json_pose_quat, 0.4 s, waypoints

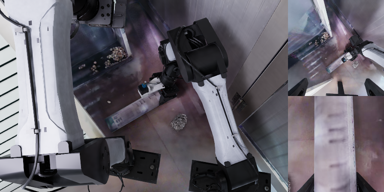R 279 106 38, -38 35 -85, 77 63 -8, 62. L 276 204 502, 45 2 -89, 4 -100 0, 95. Camera -46 1 912, 34 17 -93, 18 -98 -11
{"right": {"position": [0.279, 0.106, 0.038], "rotation": [0.260, -0.421, -0.866, -0.078], "gripper": 0.062}, "left": {"position": [0.276, 0.204, 0.502], "rotation": [0.005, -0.972, -0.022, -0.234], "gripper": 0.095}}

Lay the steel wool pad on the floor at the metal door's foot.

{"right": {"position": [0.282, 0.106, 0.037], "rotation": [0.257, -0.420, -0.867, -0.081], "gripper": 0.080}}
